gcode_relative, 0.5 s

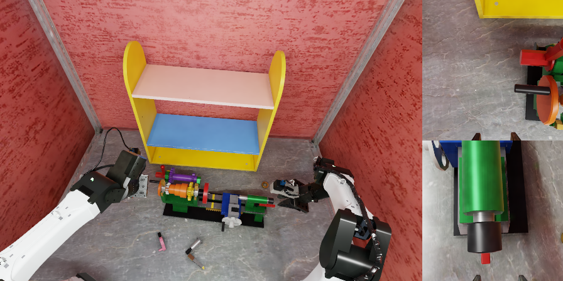R 322 -298 129, 12 56 -82, 99 -11 8, 28. L 312 209 221, 58 6 -81, 3 -100 -4, 22. Camera -60 -33 882, 66 0 -75, 4 -100 3

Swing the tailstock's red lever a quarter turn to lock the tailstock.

T1 G91 G1 X0.8 Y1.1 Z0.0 A-0.1 B0.2 C-0.1 S27.3
